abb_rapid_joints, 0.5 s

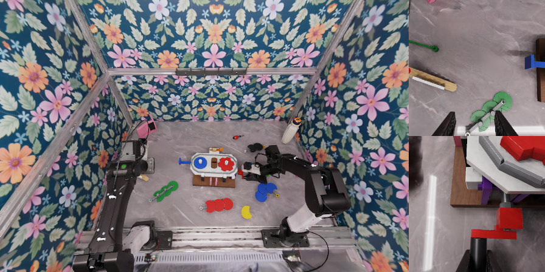R joints 4 93 50 -39 -40 -77, 274 -178 51, 4 64 -77, 100 -9 -3, 15. L joints 4 59 61 -56 3 3, 269 314 212, 57 0 -82, 0 -100 0, 41. Camera -119 62 883, 64 -1 -77, -1 -100 0
T_ROB_R: MoveAbsJ [4.0,93.2,50.5,-38.7,-39.6,-77.1], vmax, fine, tool0;
T_ROB_R: g_MoveTo 15.4;
T_ROB_L: MoveAbsJ [4.4,58.6,60.7,-56.3,3.1,2.8], vmax, fine, tool0;
T_ROB_L: g_MoveTo 41.2;

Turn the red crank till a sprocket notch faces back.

T_ROB_R: MoveAbsJ [4.3,92.2,51.5,-39.7,-40.2,-77.9], vmax, fine, tool0;
T_ROB_R: g_MoveTo 9.0;
T_ROB_L: g_MoveTo 42.2;
